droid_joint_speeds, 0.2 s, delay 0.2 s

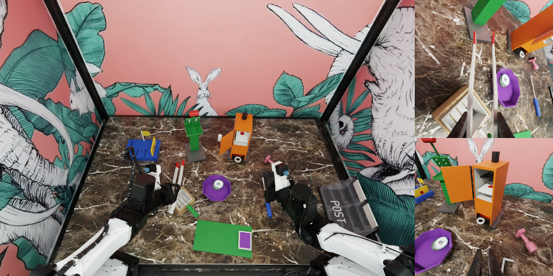R joints 28 61 13 35 6 1, 302 -159 164, 90 37 -23, 37 -93 0, 8. L joints -18 56 20 0 12 -38, 270 174 116, 67 -46 -58, -4 -80 60, 32. Camera -129 65 887, 64 -1 -77, 0 -100 2

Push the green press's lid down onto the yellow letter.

[0.00, 0.00, 0.00, 0.00, 0.00, 0.00, 0.91, 0.26, 0.18, 0.18, -0.23, -0.19, 0.60, 0.68]
